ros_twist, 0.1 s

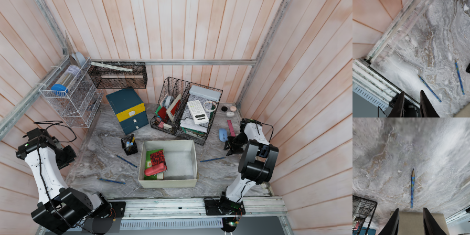R 271 -364 80, -5 32 -95, -99 -15 0, 33. L 176 452 202, 20 16 -97, 64 -77 1, 22. Camera -120 -55 886, 63 -1 -77, -2 -100 0

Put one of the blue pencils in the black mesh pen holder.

right_twist: {linear: {x: 0.000, y: 0.000, z: 0.000}, angular: {x: 0.00, y: 0.00, z: 0.00}}
right_gripper: {position: 0.034}
left_twist: {linear: {x: 0.000, y: 0.000, z: 0.000}, angular: {x: 0.00, y: 0.00, z: 0.00}}
left_gripper: {position: 0.022}
